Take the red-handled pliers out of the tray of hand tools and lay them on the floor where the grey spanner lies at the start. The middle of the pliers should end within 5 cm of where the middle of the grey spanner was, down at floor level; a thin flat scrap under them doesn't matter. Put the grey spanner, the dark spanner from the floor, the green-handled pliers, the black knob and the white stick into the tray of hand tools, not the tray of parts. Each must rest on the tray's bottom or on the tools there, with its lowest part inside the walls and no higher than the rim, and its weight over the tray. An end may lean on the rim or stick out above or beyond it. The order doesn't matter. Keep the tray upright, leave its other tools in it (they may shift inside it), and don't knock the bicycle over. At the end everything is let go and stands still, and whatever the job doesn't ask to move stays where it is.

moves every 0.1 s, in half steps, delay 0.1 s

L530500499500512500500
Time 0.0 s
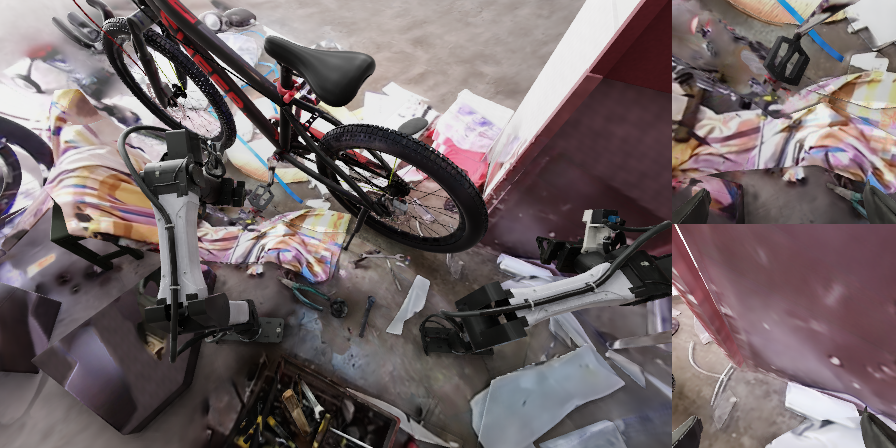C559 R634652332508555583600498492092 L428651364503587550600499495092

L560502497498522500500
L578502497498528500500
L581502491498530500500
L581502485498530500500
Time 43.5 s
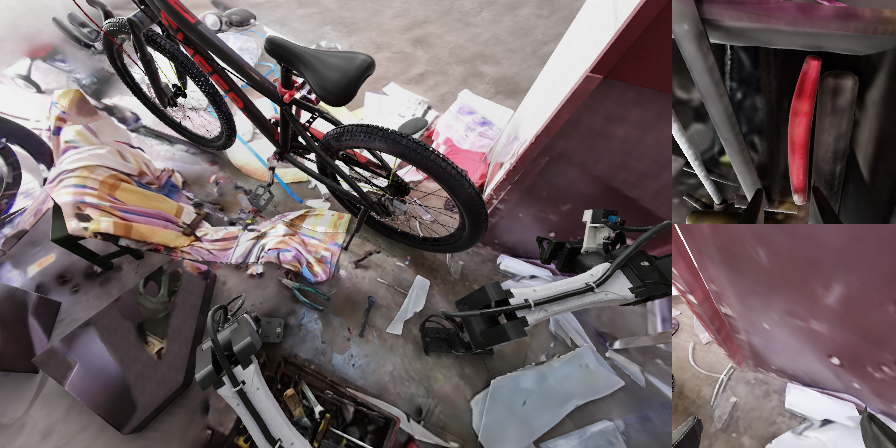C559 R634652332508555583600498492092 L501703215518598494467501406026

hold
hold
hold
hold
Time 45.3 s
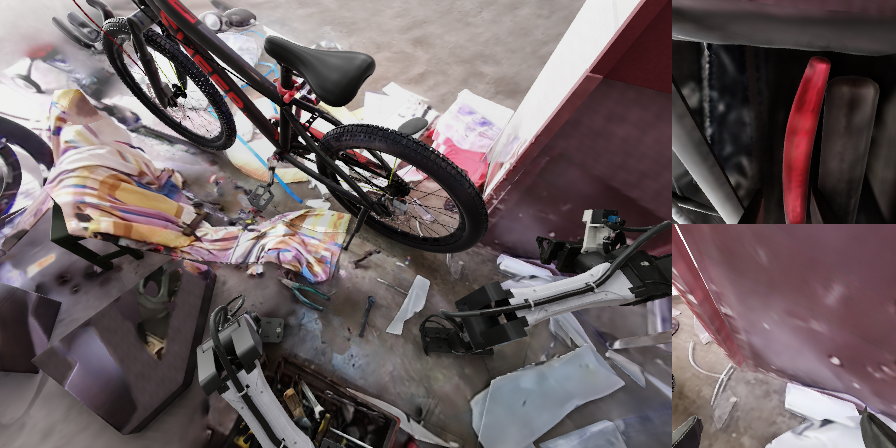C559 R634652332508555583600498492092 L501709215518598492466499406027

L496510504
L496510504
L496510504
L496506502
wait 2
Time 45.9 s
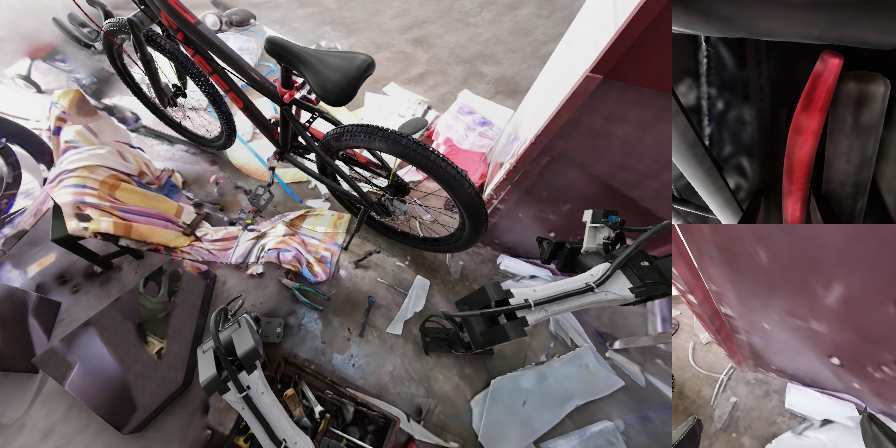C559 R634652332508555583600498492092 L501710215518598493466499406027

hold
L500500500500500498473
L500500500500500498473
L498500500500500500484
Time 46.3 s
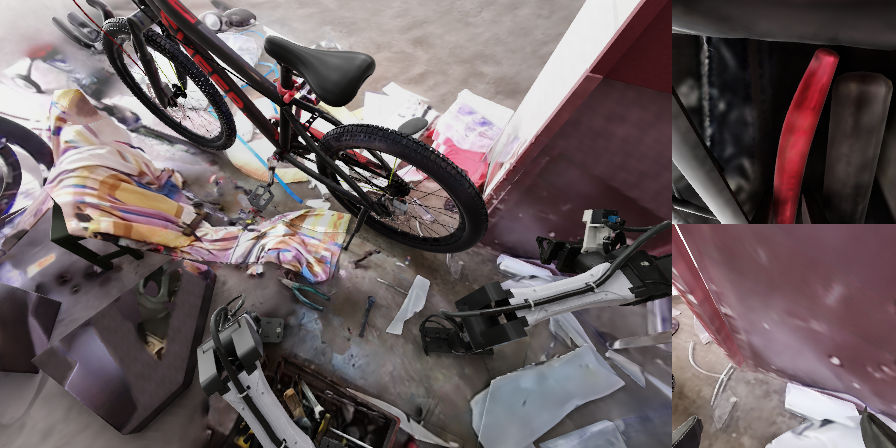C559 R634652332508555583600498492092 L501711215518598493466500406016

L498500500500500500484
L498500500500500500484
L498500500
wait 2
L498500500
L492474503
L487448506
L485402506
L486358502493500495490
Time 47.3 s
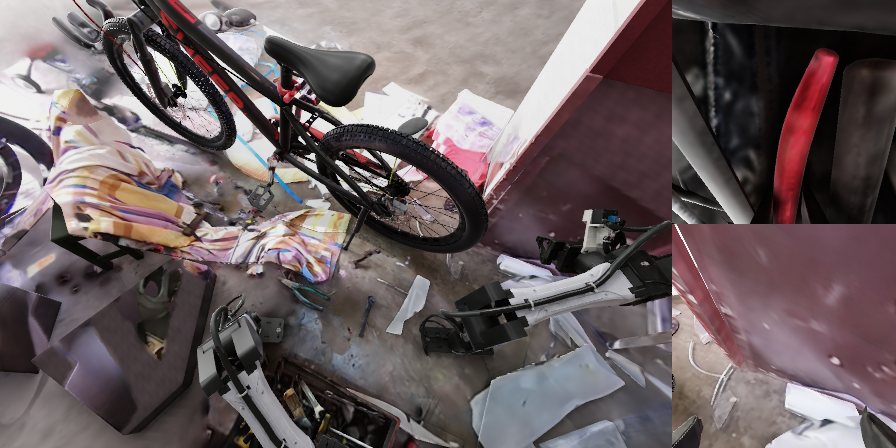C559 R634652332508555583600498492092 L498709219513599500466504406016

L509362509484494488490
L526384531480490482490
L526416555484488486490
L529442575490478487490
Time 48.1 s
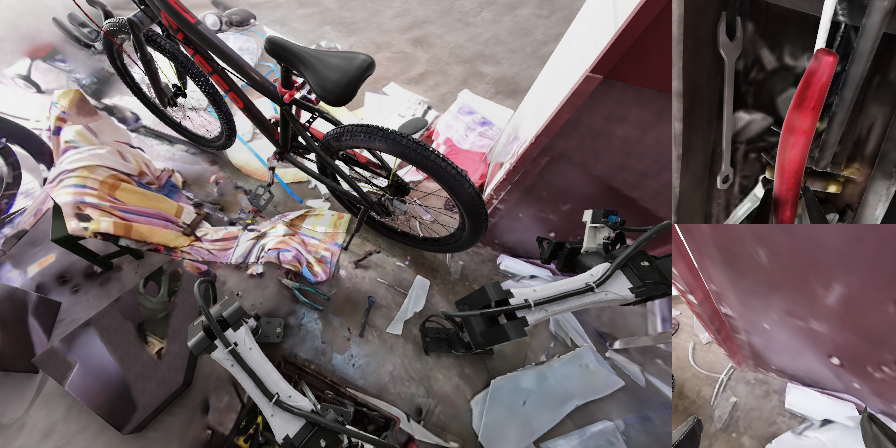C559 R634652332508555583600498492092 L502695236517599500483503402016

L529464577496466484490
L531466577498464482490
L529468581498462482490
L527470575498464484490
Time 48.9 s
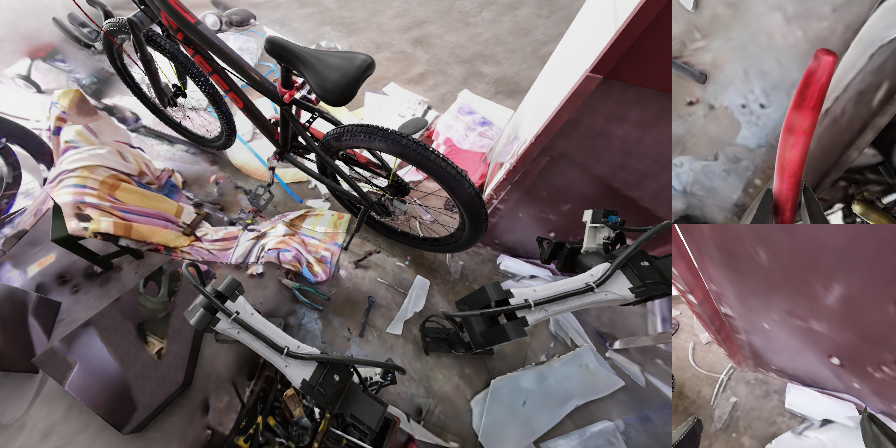C559 R634652332508555583600498492092 L509696261520598510519506402016

L528482583502468484490
L529484591502468484490
L519480564502478486490
L519480564504478485490
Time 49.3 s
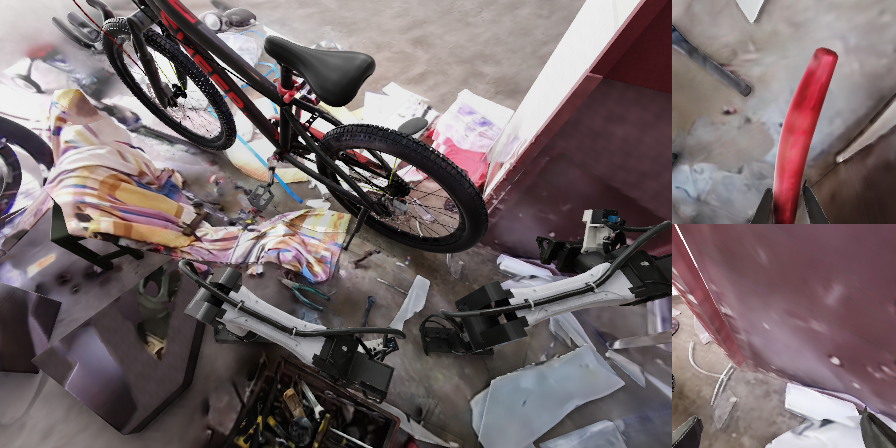C559 R634652332508555583600498492092 L513698274520597515535507407016

L522484570504476485490
L526488588504470485490
L520484566505478487490
L519486564507480487490
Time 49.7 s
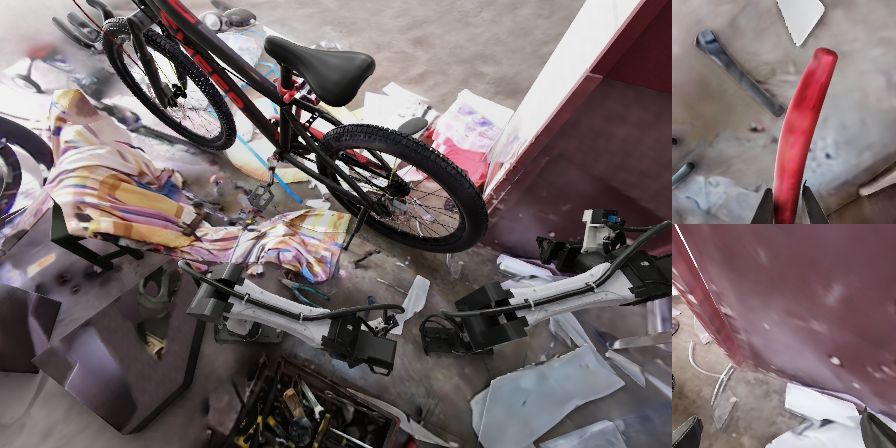C559 R634652332508555583600498492092 L516700285520596519547507412016

L522490570507478489490
L524496588507472489490
L520494566507480491490
L518500566507480495490
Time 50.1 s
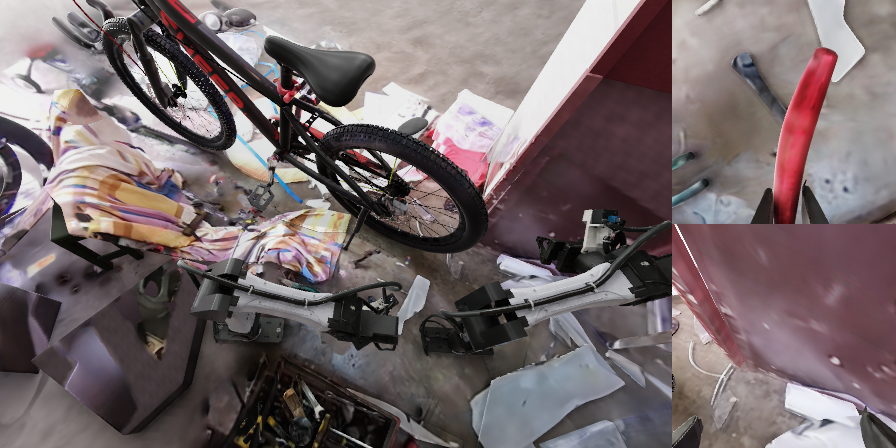C559 R634652332508555583600498492092 L519701295521595522558506419016

L520504572508478497490
L524508590509472495490
L522498566509480495490
L524492566509480493490
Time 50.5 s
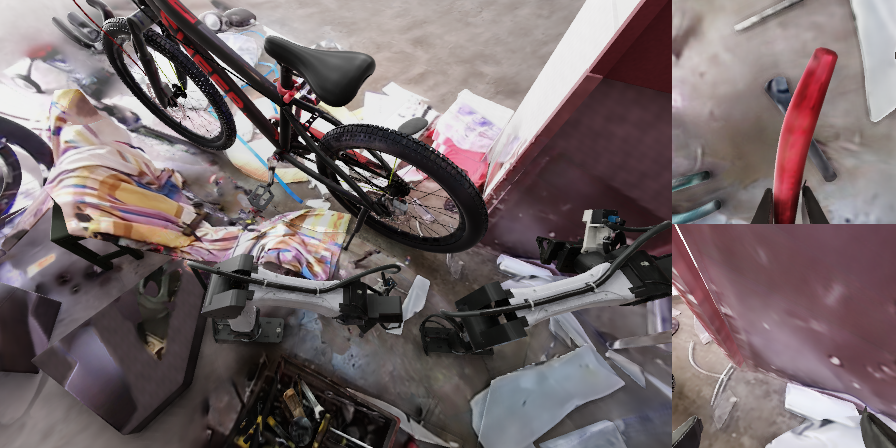C559 R634652332508555583600498492092 L520706306517595526567509426016

L529492573509476491490
L537494590511470491490
L534484569509478489490
L538484568511480487490
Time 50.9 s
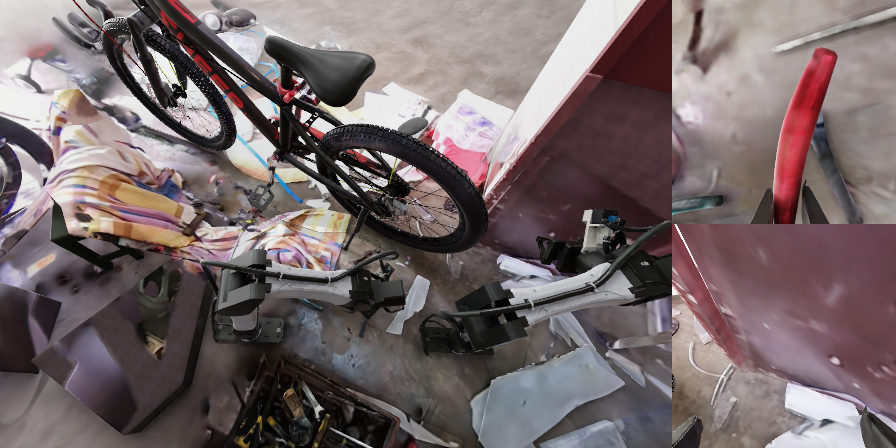C559 R634652332508555583600498492092 L521710316511595530575512435016

L541486574511478487490
L542494586511476489490
L540504588511480491490
L540508588509484489490
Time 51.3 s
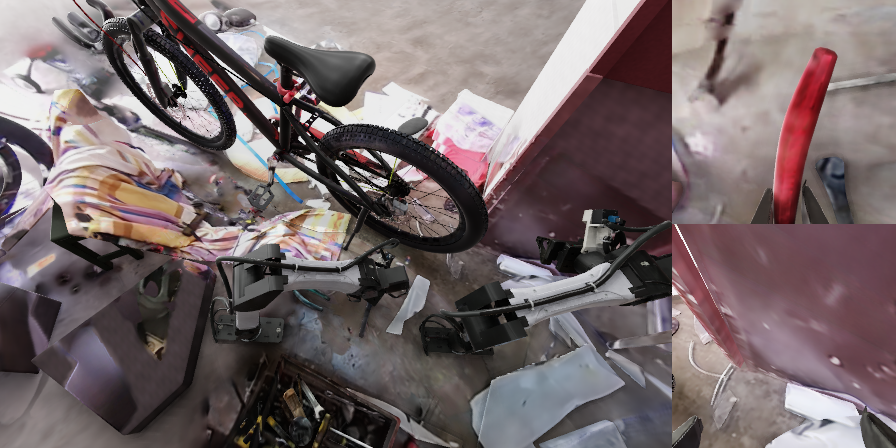C559 R634652332508555583600498492092 L525715326509594532581512443016

L537502576509490489490
L534500569509492491490
L535496558509496491490
L534494554509496491490
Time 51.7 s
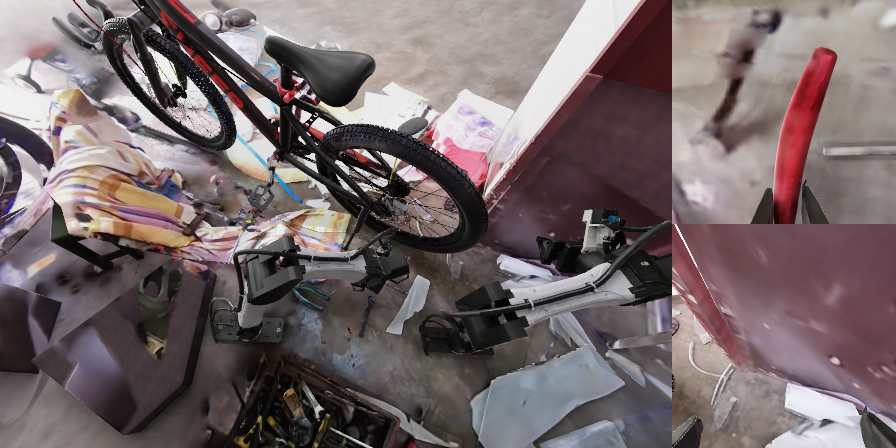C559 R634652332508555583600498492092 L527721336508594534585511448016

L530490551507496493490
L530484547507498493490
L531478539509498491490
L530478531509500491490
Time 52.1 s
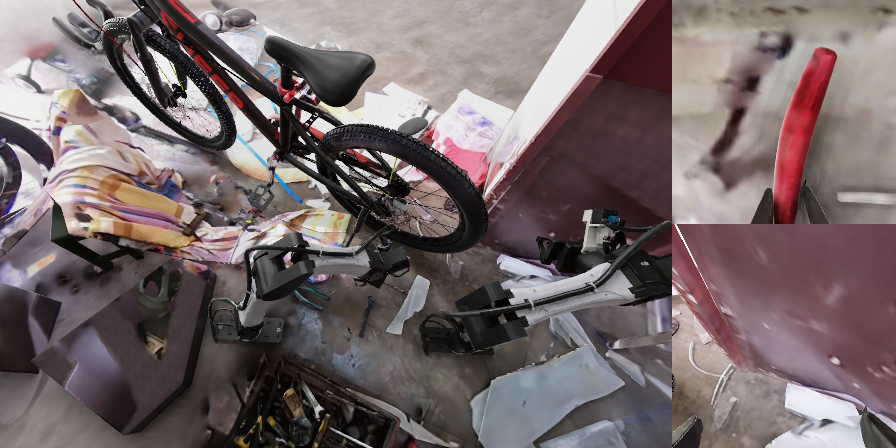C559 R634652332508555583600498492092 L528725340507594534586512450016

L527480527507500491490
L527484527507500491490
L525486527507500491490
L523486526507500493490
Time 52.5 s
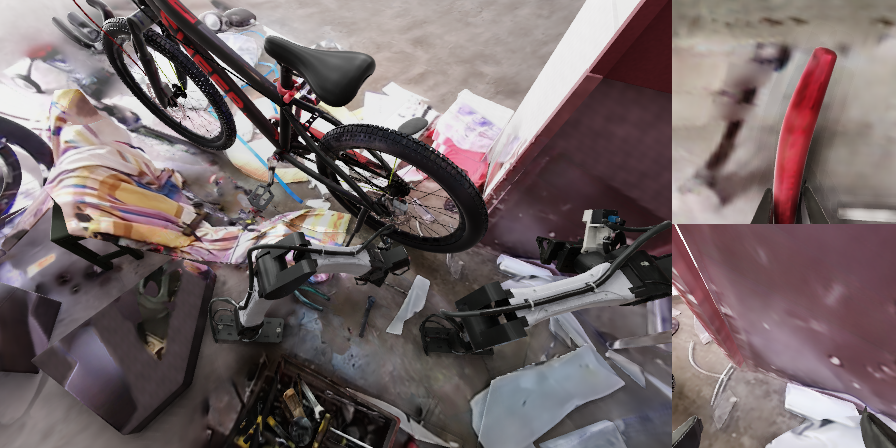C559 R634652332508555583600498492092 L529726341509593535586511449016

L517490522506498495490
L514492520506498495490
L514492520506498495516
L512492519506498495516
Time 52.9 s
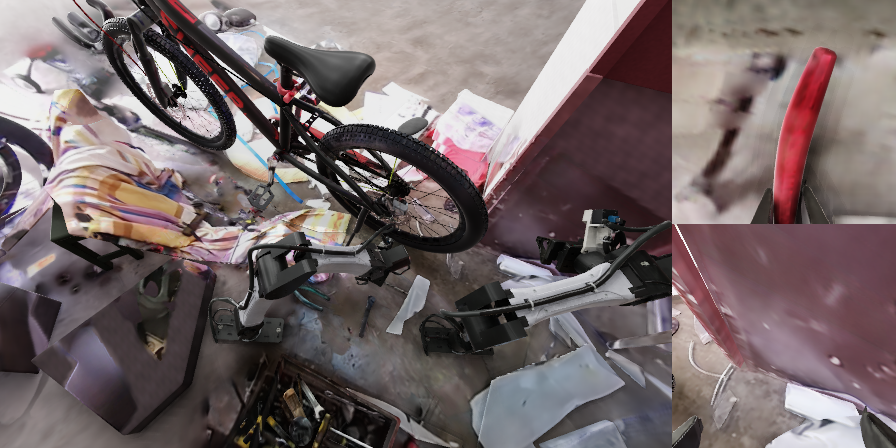C559 R634652332508555583600498492092 L530726342510593536586510449017

L510492517504498498514
L509494511
L509494511
L509494511
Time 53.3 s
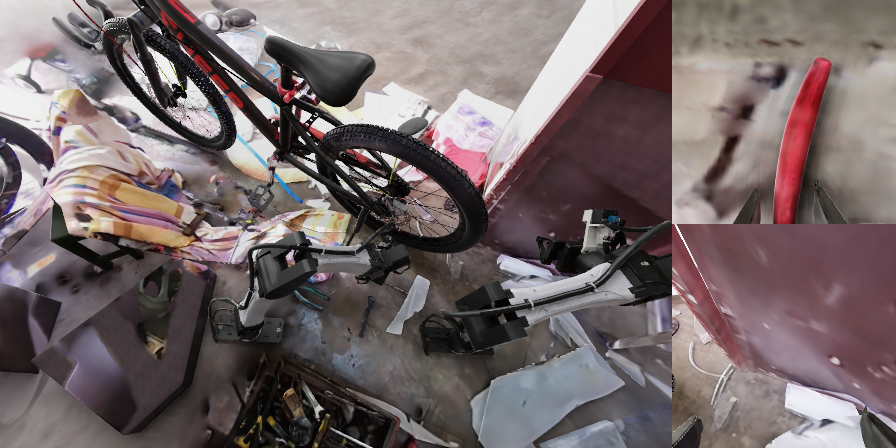C559 R634652332508555583600498492092 L531725343510592537586510450031

L505494509
L503496506
L502496504
L502494502
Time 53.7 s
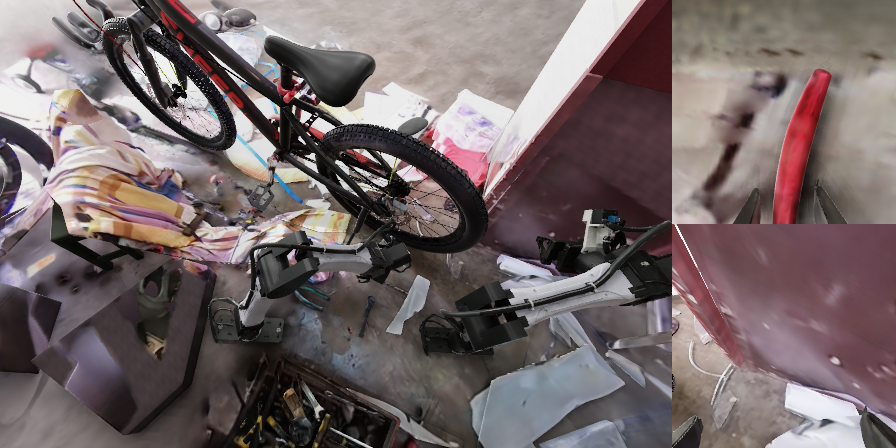C559 R634652332508555583600498492092 L531725344510592537586510450031

L502496502
L502496500
L502496500
L502496500
L500496500
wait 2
L493474491
L488452481
L495440474500510498500
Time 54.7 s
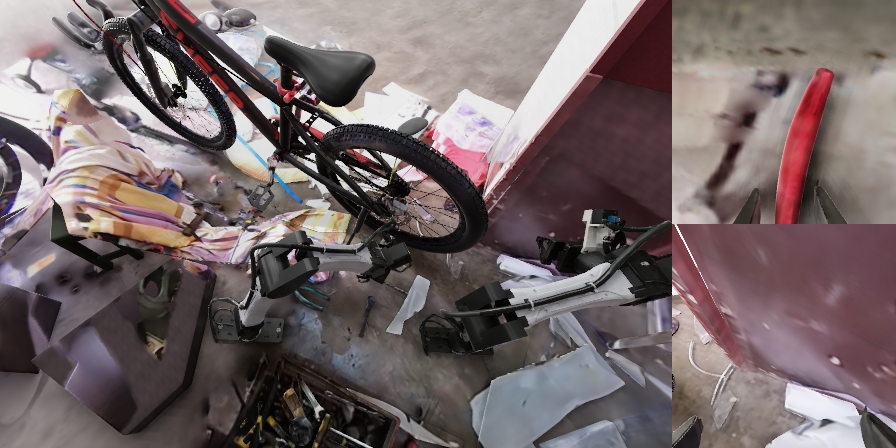C559 R634652332508555583600498492092 L529725343507593536586513450031

L507430473501520492500
L522436467499536492500
L526448461496548496500
L525462459492554499500
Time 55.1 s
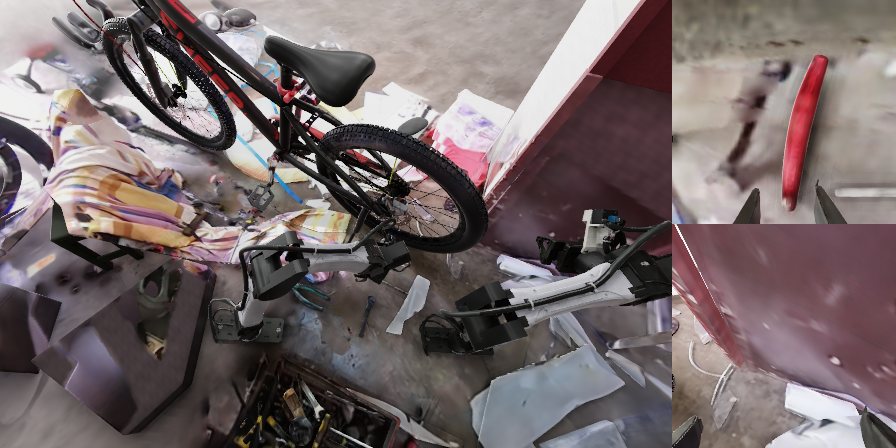C559 R634652332508555583600498492092 L529719341510593535579514441031

L525466457490558501500
L529464456490560501500
L533460456490562499500
L535460458492564499500
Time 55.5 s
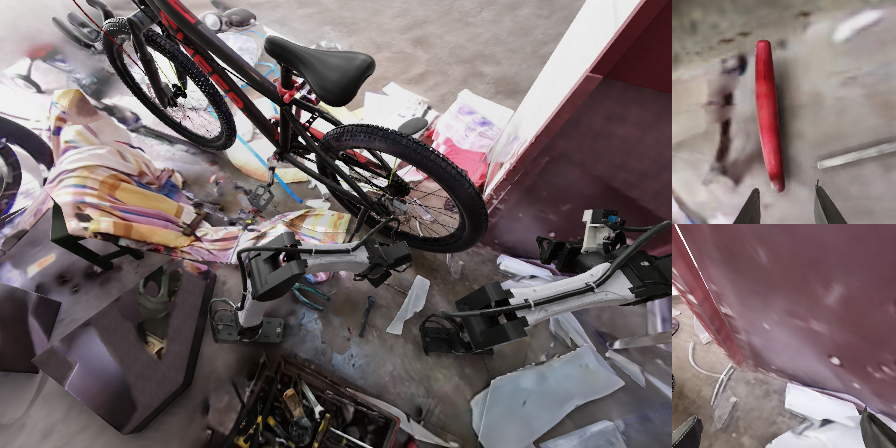C559 R634652332508555583600498492092 L531717337513595527561514422031

L533464458492564499500
L536468460492564501500
L536472462492562503500
L538478465494562503500
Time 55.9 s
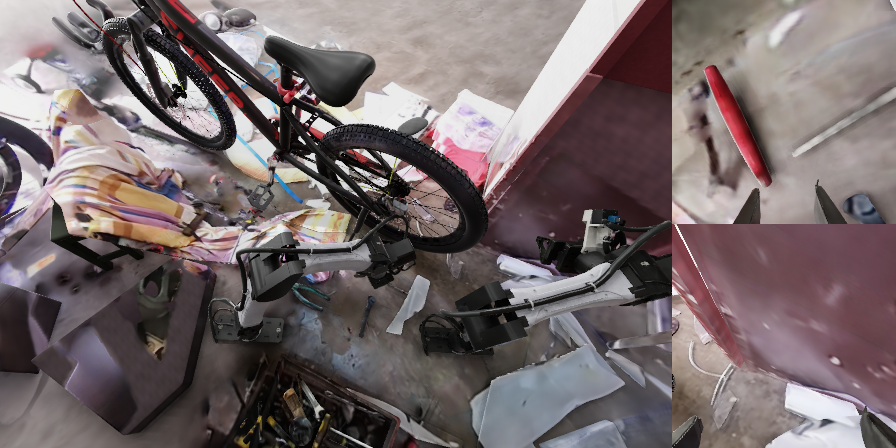C559 R634652332508555583600498492092 L535713333516597520536513408031

L536492466493562507500
L532502466493564509500
L535504468493564509500
L537500468495564507496
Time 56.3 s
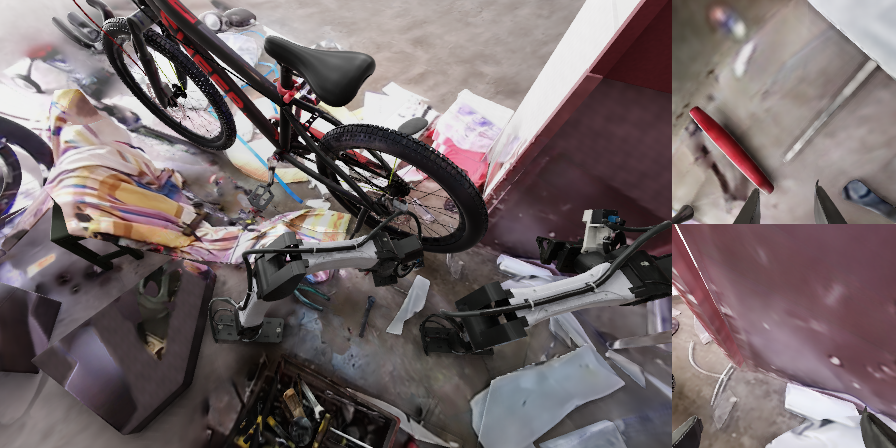C559 R634652332508555583600498492092 L539712332516598515508514401031

L539500469497564506500
L539500467497564506495
L537500470497564508500
L537500470497562506500
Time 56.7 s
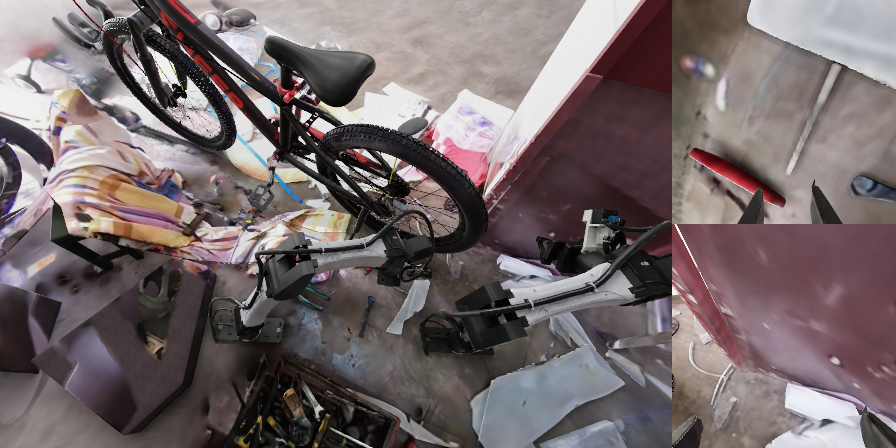C559 R634652332508555583600498492092 L543711330513598511478514403025

L537500472497560506500
L529500473496546502500
L519508474496532500500
L511516475494518499500
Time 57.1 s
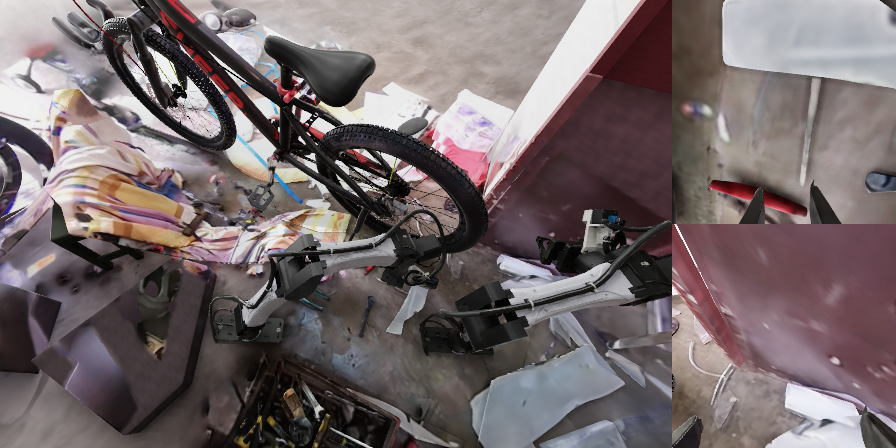C559 R634652332508555583600498492092 L547711330513599510457514411025

L507520475494512499500
L505526473492508499500
L503534473492506501500
L497532472490506503500
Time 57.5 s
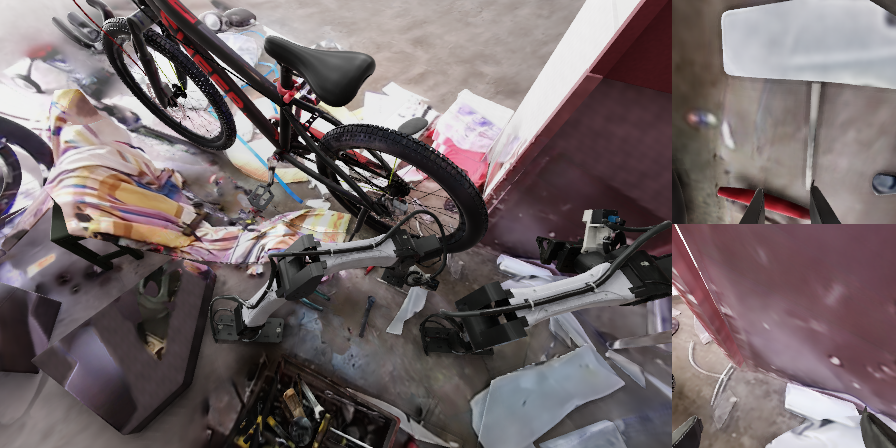C559 R634652332508555583600498492092 L548711330514598510455516412025

L497528472490504503500
L499526472490504503500
L499524472490504503500
L499524472490504503500
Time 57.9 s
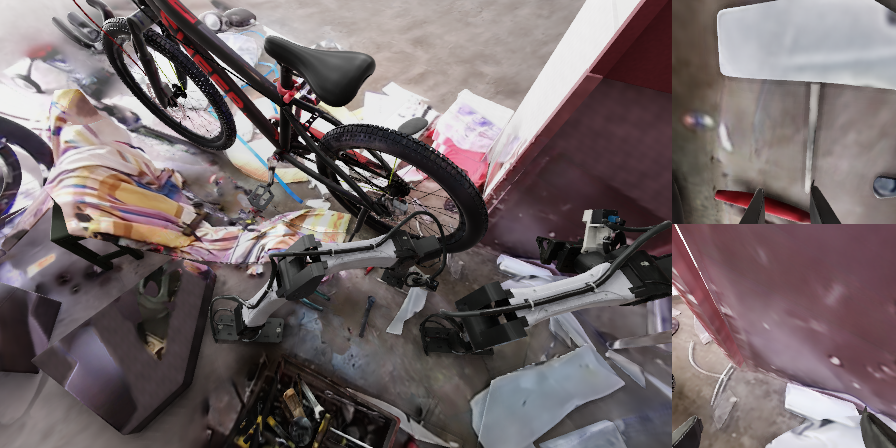C559 R634652332508555583600498492092 L548712330514599510454515412025

L499522472492504501500
L497518476492504501500
L496510484
L501502494
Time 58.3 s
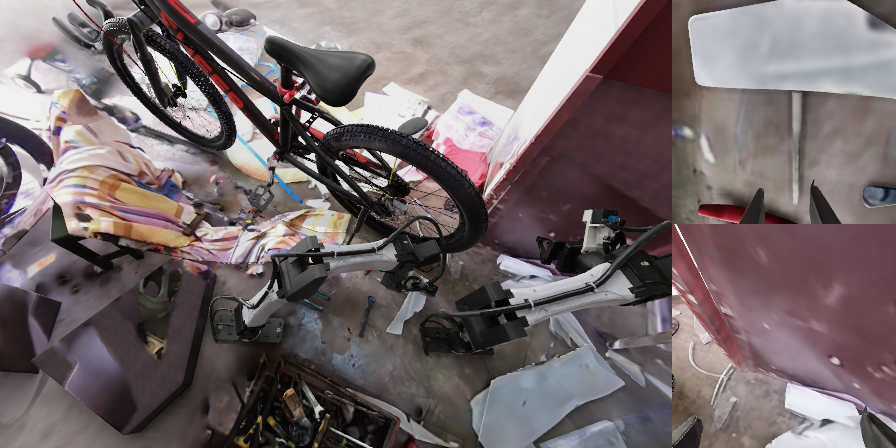C559 R634652332508555583600498492092 L548715326513599506453512413025

L500500500
hold
hold
hold
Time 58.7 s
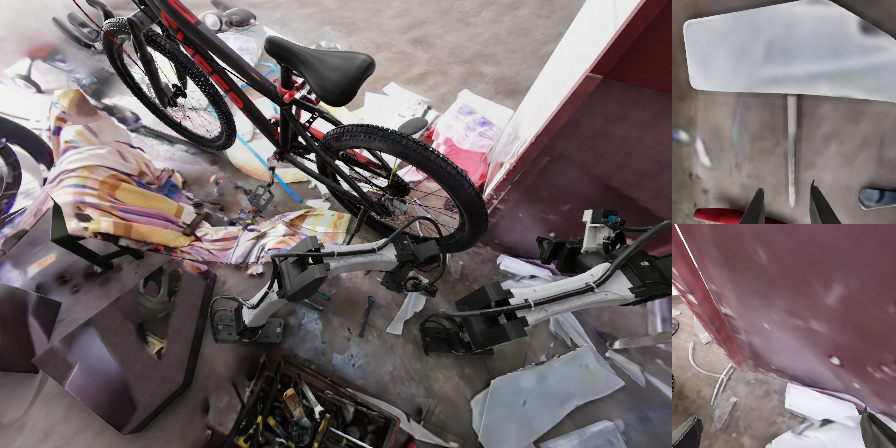C559 R634652332508555583600498492092 L548715326513599505453511413025

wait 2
L498518502
L498534502
L492540501
L492536501500498502500
L494528501
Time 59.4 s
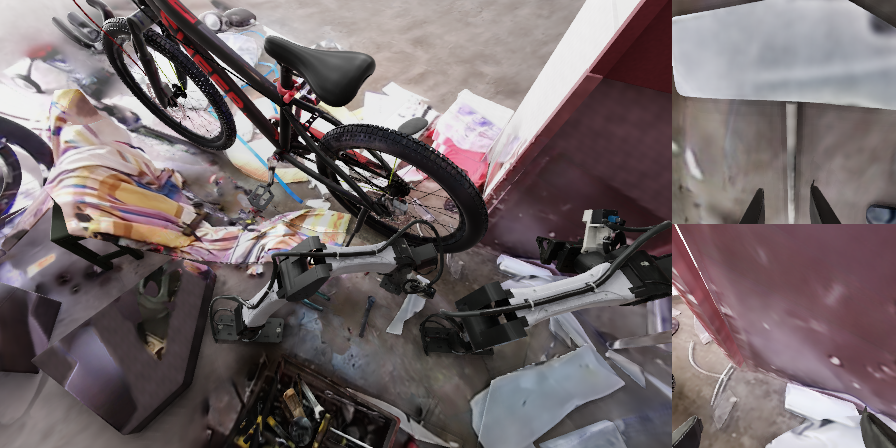C559 R634652332508555583600498492092 L547721326514599506453512413025

L496524502
L496522502
L496524502
L496524502
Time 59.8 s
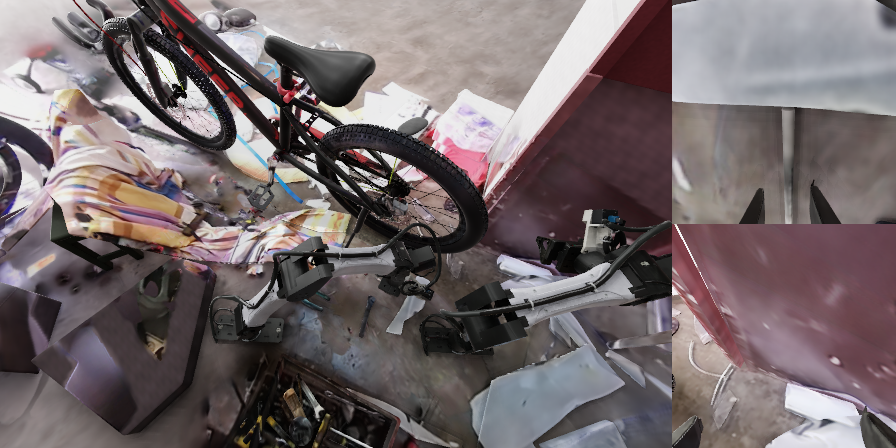C559 R634652332508555583600498492092 L547723326515599506453512413025

L496524502
L496522502
L496516502
L496510502
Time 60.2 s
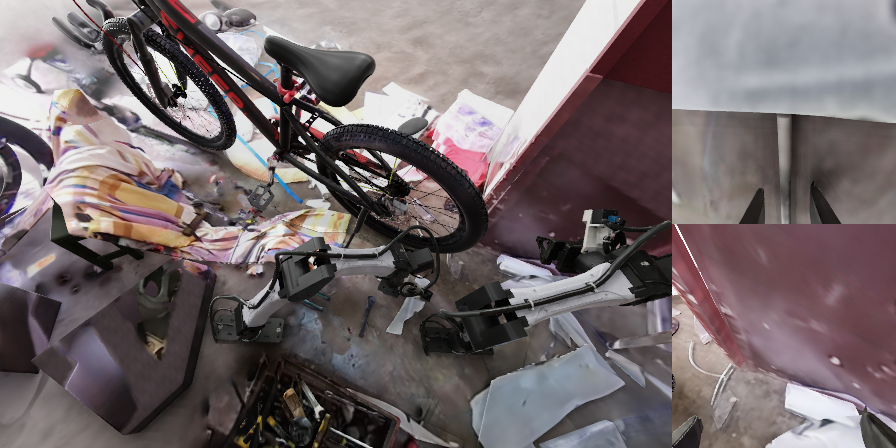C559 R634652332508555583600498492092 L547726326514599505453512413025

L496508502
L496508502
L496508502
L496508502
L496508502
L496508502
L498508502
L498508500
L498508500
L498508502
L498508502
L498508500500500502474
L498508500500500502474
L498506502502500502492
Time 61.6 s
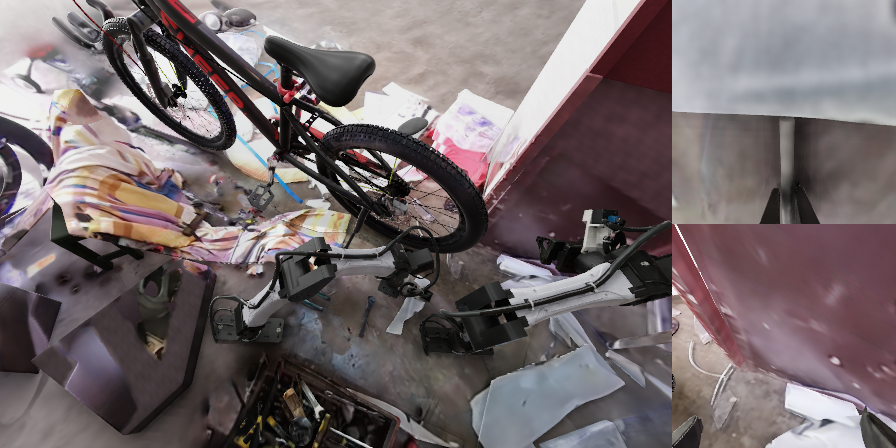C559 R634652332508555583600498492092 L547726326514599505453512413006

L496504502502498502495
L496504502502498502495
L496506502500498502495
L496504502
L496504502
L498504502
L498504500
L498504502
L496504502
L496504502
L498504502
L498504502
L498504502
L498504502
L498504502
L498504502
L489498507
L479490510
L481472506
L478454504
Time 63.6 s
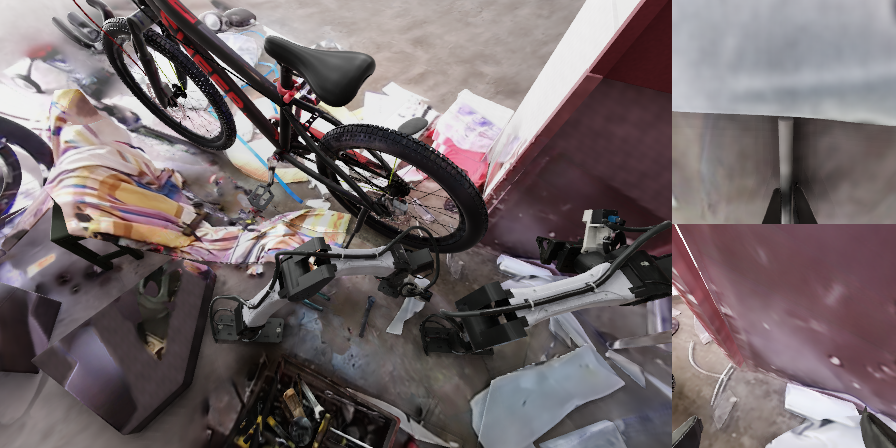C559 R634652332508555583600498492092 L547726326515599505453512413006

L484406504
L492360503
L506328481505498487494
L525350487507498477494
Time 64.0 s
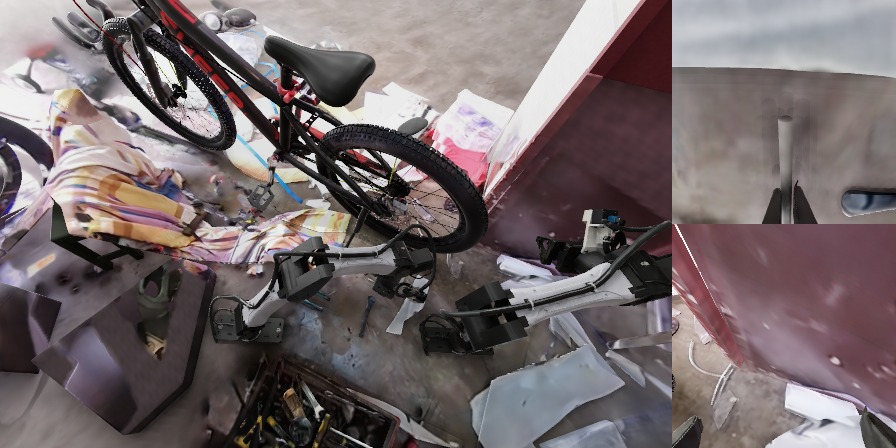C559 R634652332508555583600498492092 L541718324503600502452503412006

L512352464507496477494
L499382442506498481494
L492396426504498483494
L487408421504496483494
